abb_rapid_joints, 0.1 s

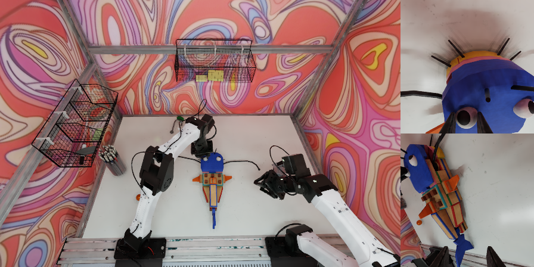R joints 14 53 45 -52 -25 52, 200 -182 156, 32 52 -79, -42 -67 -61, 40. L joints -32 129 117 -72 10 -32, 378 37 92, -2 -19 -98, 0 -98 19, 23. Camera -116 69 891, 63 -1 -78, -1 -100 0
T_ROB_R: MoveAbsJ [13.5,53.4,44.5,-52.3,-25.1,51.8], vmax, fine, tool0;
T_ROB_R: g_MoveTo 39.7;
T_ROB_L: MoveAbsJ [-32.0,129.2,116.5,-72.0,9.5,-32.0], vmax, fine, tool0;
T_ROB_L: g_MoveTo 23.2;

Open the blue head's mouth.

T_ROB_R: g_MoveTo 39.3;
T_ROB_L: MoveAbsJ [-33.2,121.1,106.5,-60.4,5.5,-32.5], vmax, fine, tool0;
T_ROB_L: g_MoveTo 18.1;
